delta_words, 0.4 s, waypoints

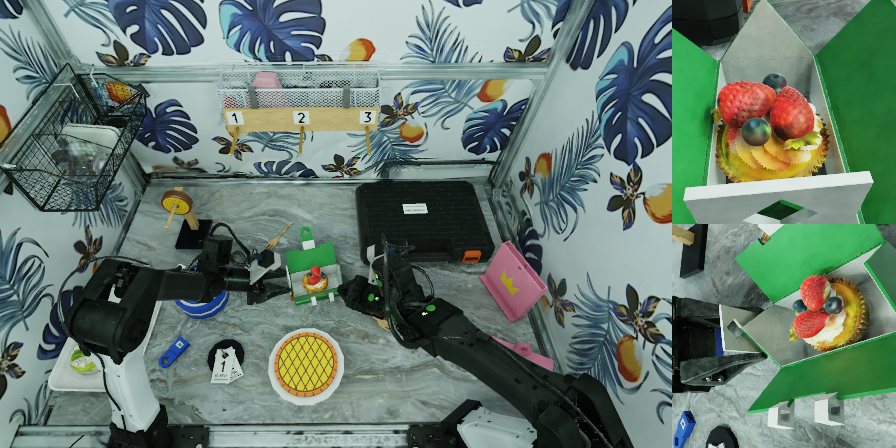R 19 734 403, -61 58 53, 71 70 5, 12. L -131 833 481, 90 40 16, 17 1 -98, 42. Camera 898, 0 78 63, 100 0 0

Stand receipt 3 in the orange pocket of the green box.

R tipaway 0 close 1 L down 9 tipaway 0 close 5
